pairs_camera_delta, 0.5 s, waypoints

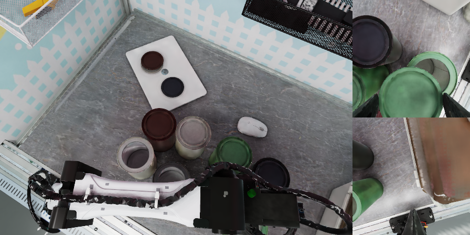R 323 337 448, 22 13 97, 70 67 -25, 0. L 165 212 532, 40 36 84, -5 93 -37, 87. Camera 762, 2 -37 -93

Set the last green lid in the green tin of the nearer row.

R: position x=+1 y=-1 z=+0 rotation rx=+0.0 ry=+0.3 rz=+0.2 | L: position x=+6 y=+37 z=-6 rotation rx=+0.2 ry=+0.1 rz=+4.5 grip=-3
